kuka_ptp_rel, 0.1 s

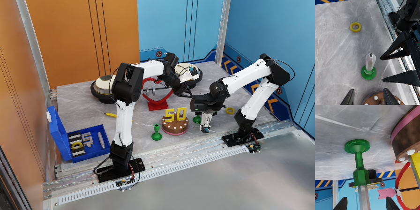R joints 79 68 40 -54 46 -87, 156 -141 101, 72 -5 -69, 22 96 16, 50. L joints -50 103 85 -39 37 42, 210 -101 173, -18 -71 -68, -97 23 2, 39. Camera -760 404 920, 75 -26 -60, -33 -94 0

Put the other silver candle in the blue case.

R: GRIP(50.2)
L: PTP_REL {A1 0.06, A2 0.09, A3 0.16, A4 -0.14, A5 0.07, A6 0.08}
